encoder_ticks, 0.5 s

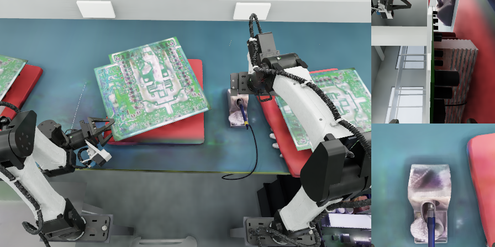R joints 14 104 91 -54 5 12, 420 -223 166, 39 0 -92, 2 -100 0, 94. L joints 15 118 21 85 78 101, 313 224 91, 44 -89 -4, -4 3 -100, 55. Camera -17 -26 820, 43 1 -90, 2 -100 0
2204,3233,3078,1434,2107,2182,94,2221,3394,2289,3012,2941,3198,55

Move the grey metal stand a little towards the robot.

2204,3233,3078,1434,2107,2182,94,2326,3218,2231,2797,2949,3304,56
